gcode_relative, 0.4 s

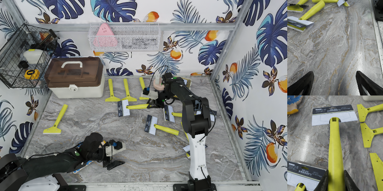R 436 -100 85, -4 71 -71, 100 2 -3, 27. L 160 44 51, 17 -79 -59, -98 -21 1, 77. Camera -128 -61 883, 62 -1 -78, -1 -100 0

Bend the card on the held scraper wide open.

T1 G91 G1 X-41.9 Y-15.2 Z16.1 A-0.7 B-0.1 C0.0 S0.0
T2 G91 G1 X0.0 Y0.0 Z0.0 A0.0 B0.0 C0.0 S78.3
